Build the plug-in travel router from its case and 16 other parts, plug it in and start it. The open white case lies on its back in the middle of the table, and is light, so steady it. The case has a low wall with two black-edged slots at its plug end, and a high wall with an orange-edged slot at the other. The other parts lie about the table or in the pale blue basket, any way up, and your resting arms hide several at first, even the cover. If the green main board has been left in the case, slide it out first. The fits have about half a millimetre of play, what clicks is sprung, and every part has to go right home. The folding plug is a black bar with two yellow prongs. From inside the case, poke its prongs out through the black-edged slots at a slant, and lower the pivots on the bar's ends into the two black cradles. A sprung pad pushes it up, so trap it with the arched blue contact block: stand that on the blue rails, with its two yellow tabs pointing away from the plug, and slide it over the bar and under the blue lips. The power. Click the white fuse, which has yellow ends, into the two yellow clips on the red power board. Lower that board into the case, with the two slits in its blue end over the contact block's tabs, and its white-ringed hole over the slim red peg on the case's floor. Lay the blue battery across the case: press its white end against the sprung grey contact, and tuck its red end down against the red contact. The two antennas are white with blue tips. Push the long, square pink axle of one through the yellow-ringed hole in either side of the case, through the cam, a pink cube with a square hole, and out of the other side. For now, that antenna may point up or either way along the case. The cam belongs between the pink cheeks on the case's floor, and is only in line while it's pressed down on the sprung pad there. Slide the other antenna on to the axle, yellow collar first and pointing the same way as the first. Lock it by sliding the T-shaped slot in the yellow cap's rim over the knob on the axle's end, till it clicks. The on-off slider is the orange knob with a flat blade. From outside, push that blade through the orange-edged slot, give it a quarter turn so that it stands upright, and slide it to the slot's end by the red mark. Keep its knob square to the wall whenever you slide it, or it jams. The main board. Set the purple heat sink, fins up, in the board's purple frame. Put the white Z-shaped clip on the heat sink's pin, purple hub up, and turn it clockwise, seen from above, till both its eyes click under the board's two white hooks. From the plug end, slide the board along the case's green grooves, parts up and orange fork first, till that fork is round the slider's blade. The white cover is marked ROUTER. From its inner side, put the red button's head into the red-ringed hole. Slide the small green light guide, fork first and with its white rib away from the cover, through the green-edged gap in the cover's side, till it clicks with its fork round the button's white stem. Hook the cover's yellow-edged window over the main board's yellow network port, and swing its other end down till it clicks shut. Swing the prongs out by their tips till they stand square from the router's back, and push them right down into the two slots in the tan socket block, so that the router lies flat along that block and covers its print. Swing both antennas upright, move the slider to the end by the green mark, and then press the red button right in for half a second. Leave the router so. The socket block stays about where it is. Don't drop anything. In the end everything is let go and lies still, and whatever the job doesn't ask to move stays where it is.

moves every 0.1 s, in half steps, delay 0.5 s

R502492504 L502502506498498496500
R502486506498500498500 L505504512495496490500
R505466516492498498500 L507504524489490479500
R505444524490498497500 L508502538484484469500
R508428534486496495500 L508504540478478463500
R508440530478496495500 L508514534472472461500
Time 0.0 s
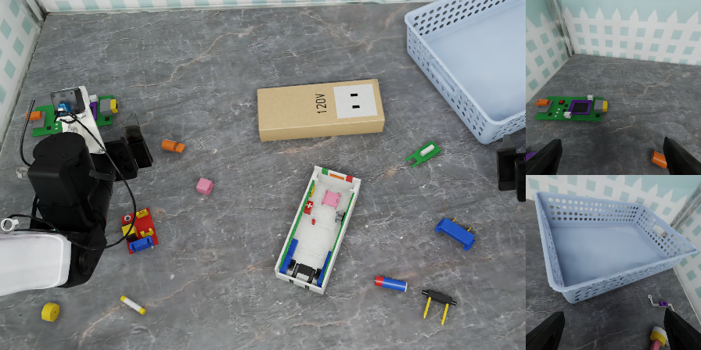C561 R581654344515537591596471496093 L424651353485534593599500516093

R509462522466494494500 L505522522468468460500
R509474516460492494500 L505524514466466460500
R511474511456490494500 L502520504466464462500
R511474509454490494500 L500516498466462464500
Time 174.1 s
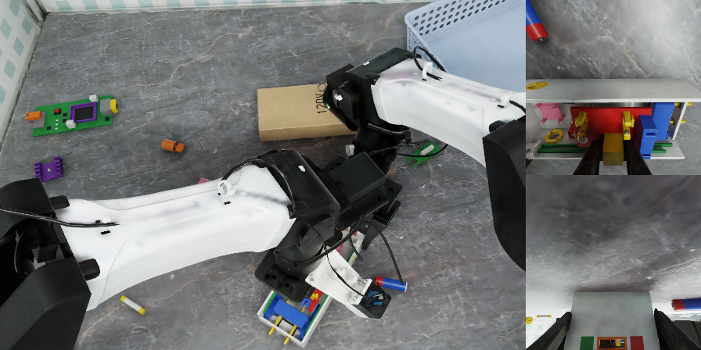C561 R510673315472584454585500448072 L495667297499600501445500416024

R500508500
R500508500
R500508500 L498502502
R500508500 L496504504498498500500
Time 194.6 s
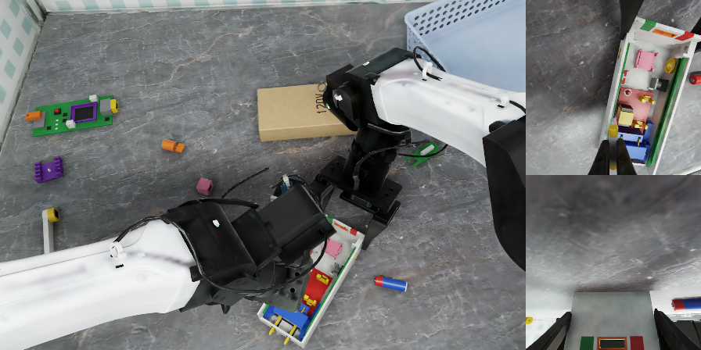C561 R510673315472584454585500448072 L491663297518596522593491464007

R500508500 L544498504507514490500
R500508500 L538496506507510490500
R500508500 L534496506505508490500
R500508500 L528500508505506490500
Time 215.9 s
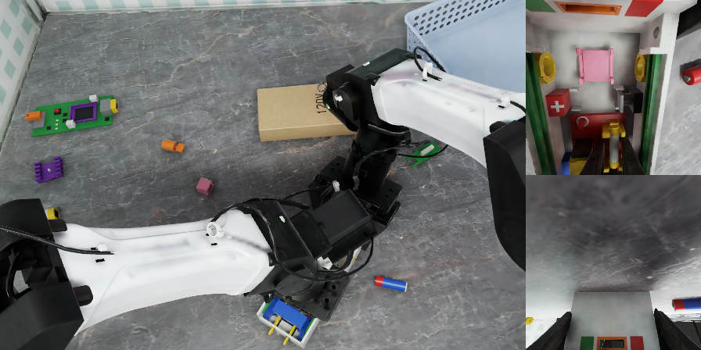C561 R510673315472584454585500448072 L501675294517598508584489447014

R504510508506500496490 L490466499500500502500
R504510508506500496490 L492462498
R504510508506500496490 L492458500
R504510508506500496490 L496458500
R504510506504498498490 L498456502
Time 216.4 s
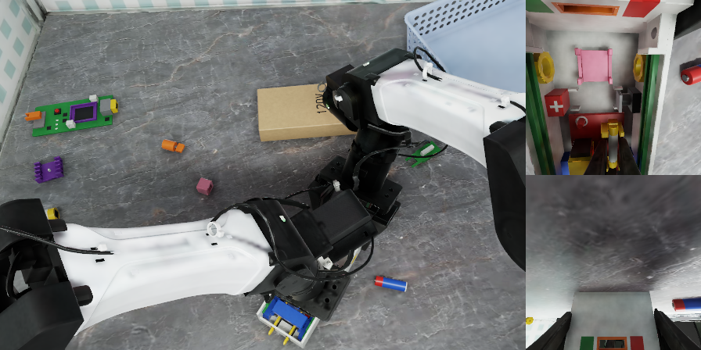C561 R510673315472584454585500448072 L501675294517598507584490447012

R504510504 L502454502
R504508504 L515456509503500490500
R506508504 L521454519507500488500
R506508504 L521458519509500485500
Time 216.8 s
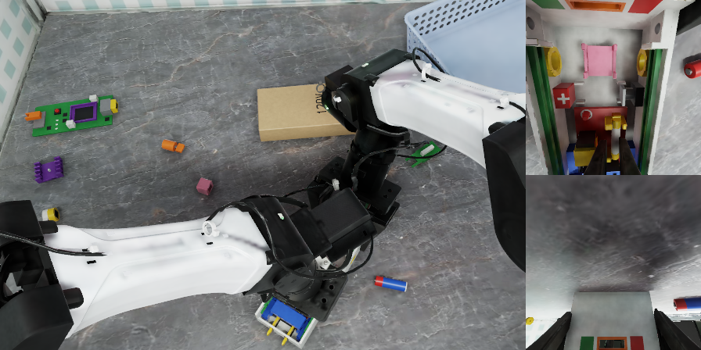C561 R510673315472584454585500447072 L499673294514599507584492447012

R506508504 L523458521509498485500
R506510504 L523460521509498485500
R506508504 L527464525509498485500
R506508504 L529466522509500485500
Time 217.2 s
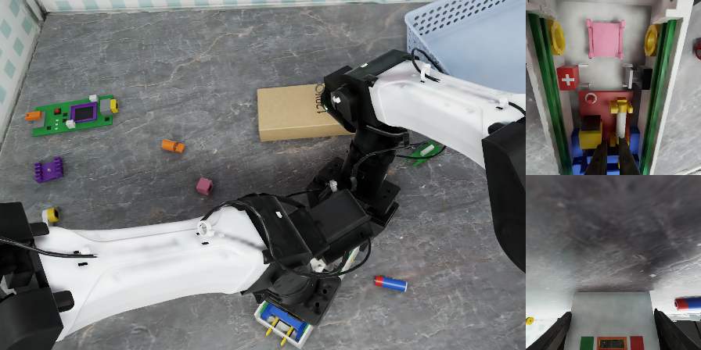C561 R509673315471584454585500447072 L496673292510599503585493447011

R506508504 L537470524511500483500
R506508504 L546472530513500479500
R506508504 L544476528513500479500
R506510504 L533486522509500483500
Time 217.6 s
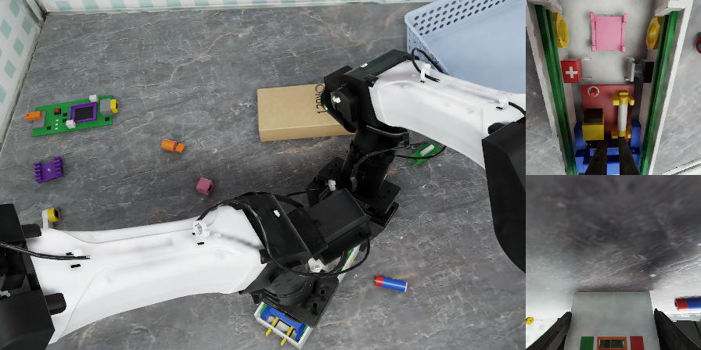C561 R509673315471584454585500447072 L495671291509600502585494447011

R506508504 L525494517507500490500
R506508504 L517498513506500492500
R506508504 L511500509
R506510504 L502502506
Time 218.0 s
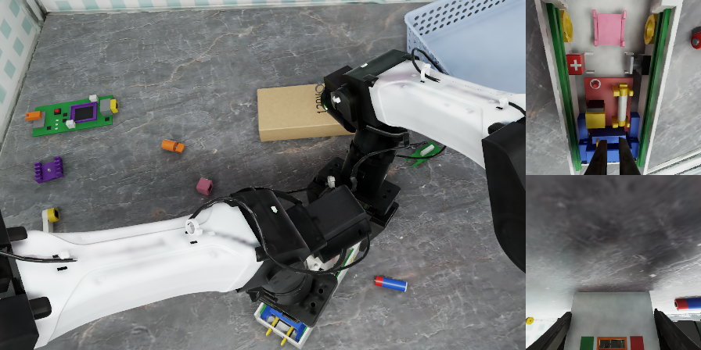C561 R509673315471584454585500447072 L495669291510600502585493447011

R506508504 L498504502
R506508504 L494504498
R506510504 L494504496
R506508504 L494504496
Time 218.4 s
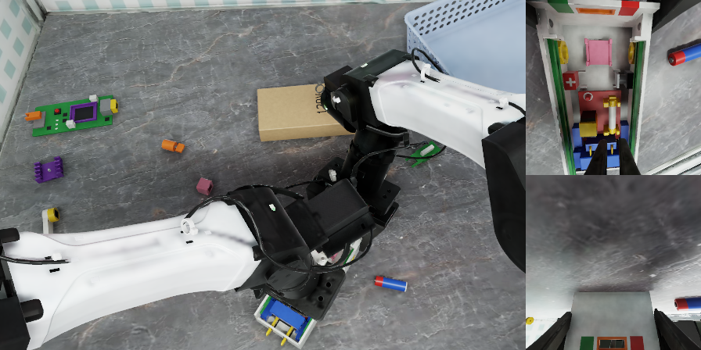C561 R509673315471584454585500447072 L499667293516599506584490447011

R506508504 L494504496
R506508504 L494504496
R506508504 L494504496
R506508504 L494504496
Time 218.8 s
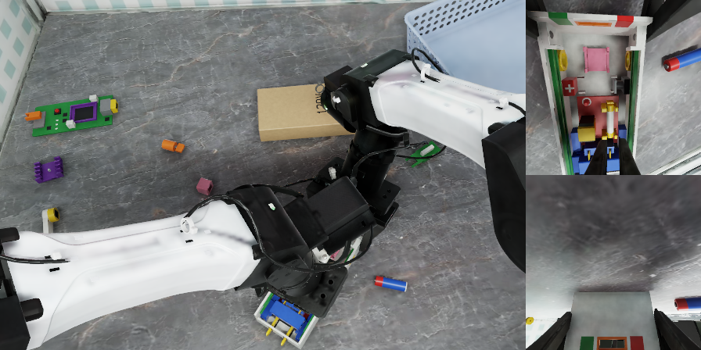C561 R509673315471584454585500447072 L500667293517598507584489447011

R506508504 L496504498
R506508504
R506508504
R504506502502500498516 L486490507500494502500
R504504502502500498516 L475478515500490502500
R500500500500500500512 L455460524500484502500
R488478497496504508500 L441448529500480502500
R484468495497504510500 L433442528500478502500
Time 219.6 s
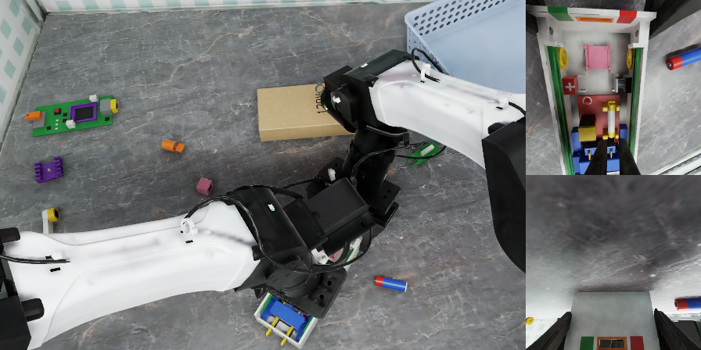C561 R509673315471584454585500447072 L499667293517598506584489447011

R486466499497506510500 L429444522498478504500
R488462501497506512500 L427446516496478504500
R488462501497506512500 L442462509496482504500
R492446508497506512500 L466478502496490504500
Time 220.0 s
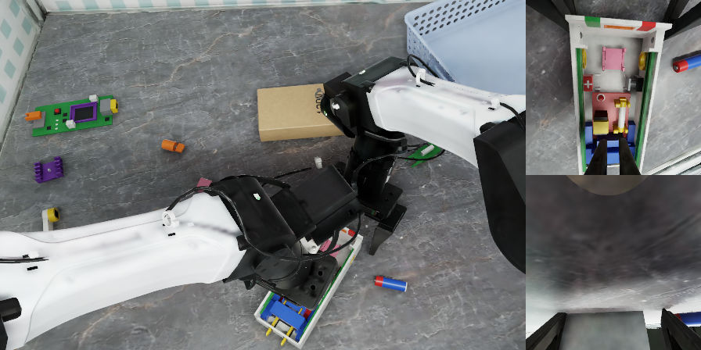C561 R512677316477587456586497449086 L496664296517598508586489451011

R495428516497504512500 L488490497496496504500
R499408520497504512500 L498496496
R501394514495502512500 L500496500
R501404490497490512500 L502496502
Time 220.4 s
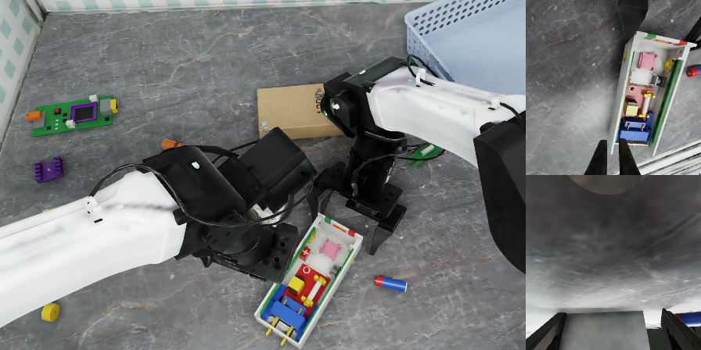C561 R512677316477587456586497449086 L485655301516598511592489462011

R498414470499480512500 L504496504
R498430460507468516500 L506494504
R494432460513462519500 L506496504
R492432460519456521500
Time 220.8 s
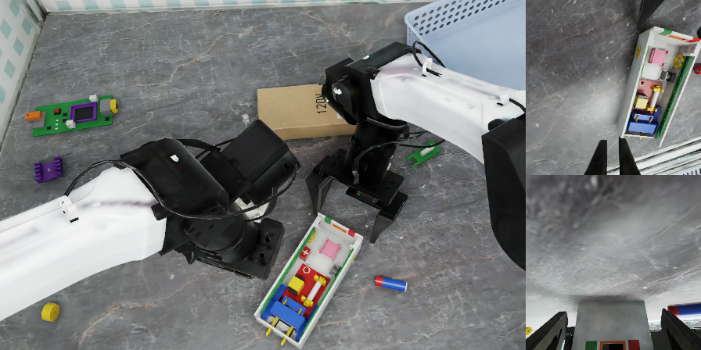C561 R512672320476588459586499448086 L482653300514599510593490464011

R488432471523454525500 L500504500
R488436471523452525491 L500506500
R488442471523450525491
R488444471521450525482
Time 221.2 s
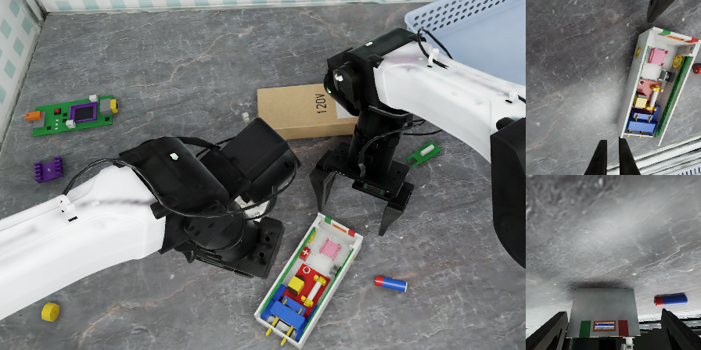C561 R514669318482588457591498458086 L482652301514598510593490464011

R488446471521448525482
R491446472521448525482
R491448472521448525482
R491448472521448523482
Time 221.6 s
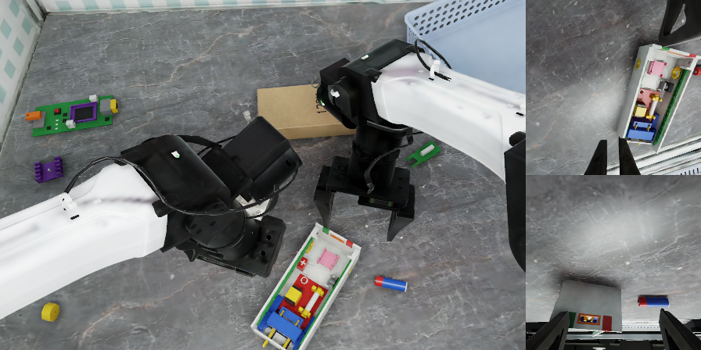C561 R516668314489592462598503480081 L482652301514599510593490465011

R489450475521448523483
R491452474519448521490
R491454476519448521500
R493456476519448521500
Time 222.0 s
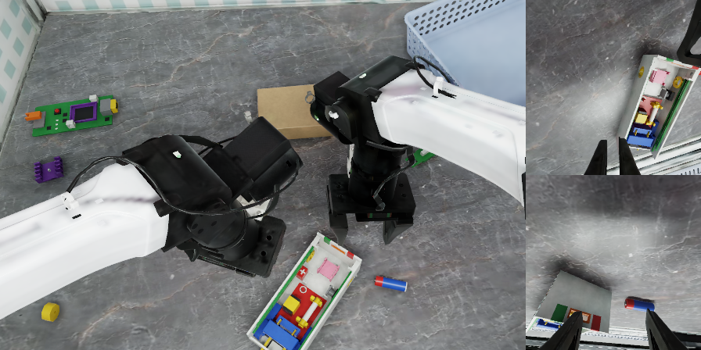C561 R518667310495595469600507506055 L482653301514599509593491465011

R493458474517446519500
R493460474517446519500
R493462476517446517500
R493462476517446517500
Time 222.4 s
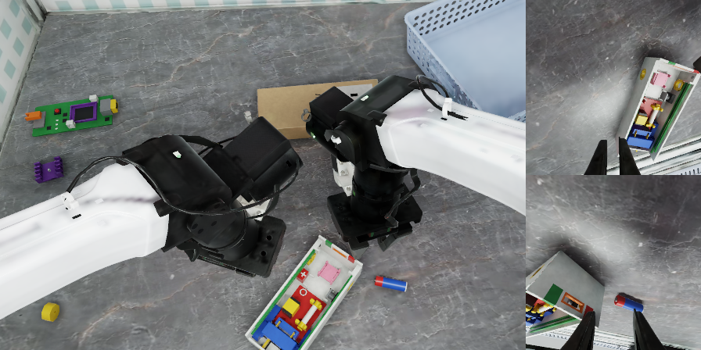C561 R519667306500597477594507533035 L482653301514599509593491465011

R493460480517446517500
R491460480517446517500
R493462480517446517500
R493464482517446515500
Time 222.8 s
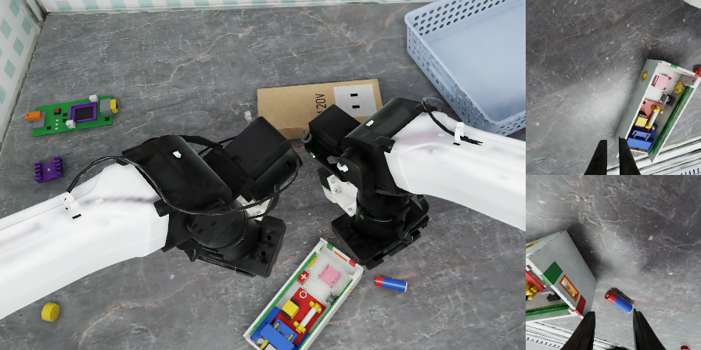C561 R522667303505599486582504557035 L482653301514599509593491465011

R495466484517446515500
R495468484517446513500
R495470484517446511500
R489476489513454513500
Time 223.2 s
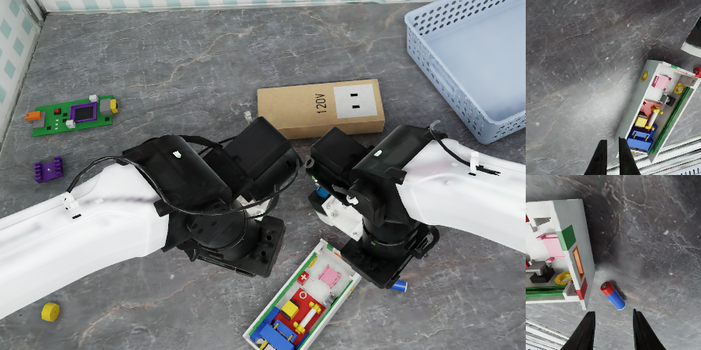C561 R524667300508600495564498576035 L482653301514599509593491465011

R486482495511464513500
R484484497507474516500
R482486499505482516500
R478484499503490518500
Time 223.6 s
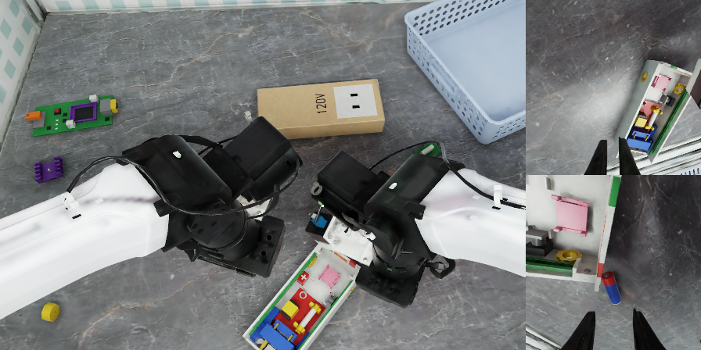C561 R528667297510599505542491590035 L482653301514599510593490465011

R476484499501494520500
R478484499499496520500
R478480497499496518500
R478476495497498518500
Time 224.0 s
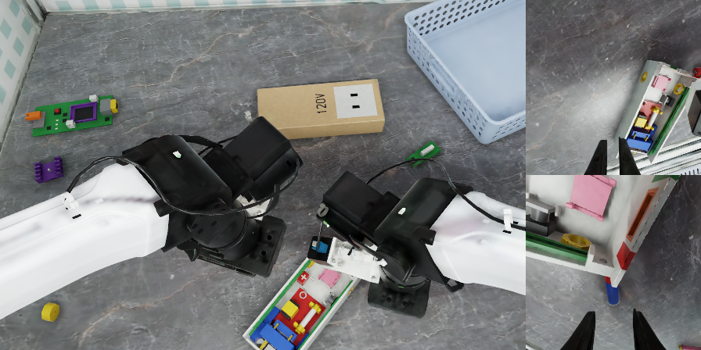C561 R530670296512599511526486596035 L482653301514599510593490465011

R478474493497498516500
R480474493497498516500
R480474493497498516500
R482474493495500516500
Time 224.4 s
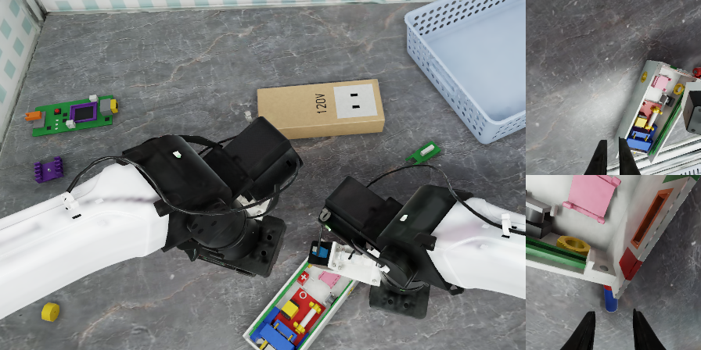C561 R529672297511598514523484596035 L482653301514599510593490465011

R482476493495500516500
R483480491495500514500
R488488493496500508500
R494494496
R496496500
